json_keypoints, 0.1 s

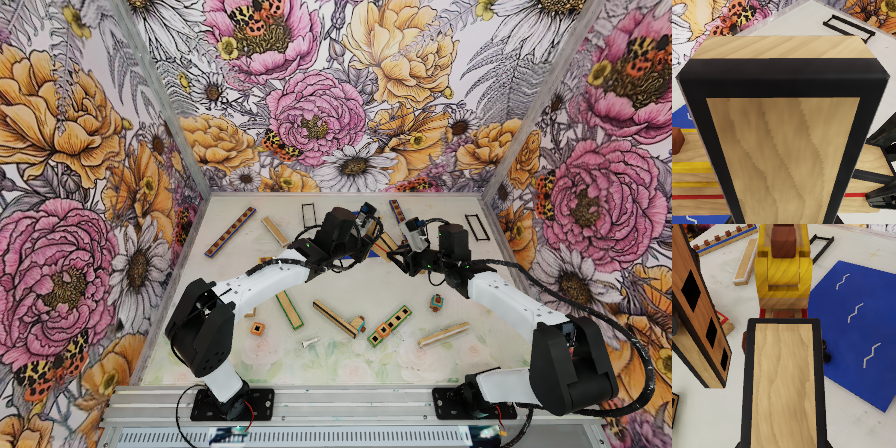R 351 -121 167, 53 71 -47, 70 -68 -25, 31. L 369 -43 220, 61 -62 -50, -71 -70 1, 31. Camera -124 54 866, 64 -1 -77, -1 -100 1
{"right": {"points": [288.0, -206.6, 222.8, 333.2, -104.0, 173.1, 368.9, -138.6, 160.5]}, "left": {"points": [296.6, 31.3, 279.9, 351.3, -61.0, 220.5, 387.6, -25.2, 220.1]}}

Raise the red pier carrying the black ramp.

{"right": {"points": [280.4, -202.8, 218.0, 335.6, -111.0, 162.9, 349.3, -124.6, 157.8]}, "left": {"points": [297.4, 31.5, 279.4, 363.7, -49.5, 219.8, 377.8, -35.3, 219.7]}}
